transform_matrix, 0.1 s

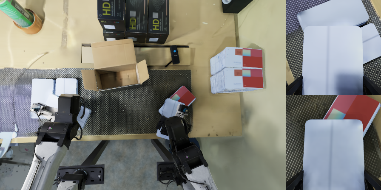R 250 -186 68, 44 -11 -89, -30 -95 -4, 92. L 292 276 92, 23 42 -88, 91 -41 4, 92. Camera 302 10 769, 9 -9 -99, -1 -100 9
right matrix: 0.845 -0.302 0.441 0.250 -0.285 -0.953 -0.106 -0.186 0.452 -0.036 -0.891 0.068; gripper: 0.092
left matrix: 0.346 0.911 0.227 0.292 0.807 -0.412 0.422 0.276 0.478 0.037 -0.878 0.092; gripper: 0.092

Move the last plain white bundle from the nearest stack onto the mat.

right matrix: 0.743 -0.431 0.512 0.269 -0.403 -0.899 -0.172 -0.160 0.534 -0.078 -0.842 0.092; gripper: 0.051
left matrix: 0.117 0.980 0.160 0.332 0.847 -0.182 0.500 0.307 0.519 0.077 -0.851 0.101; gripper: 0.051
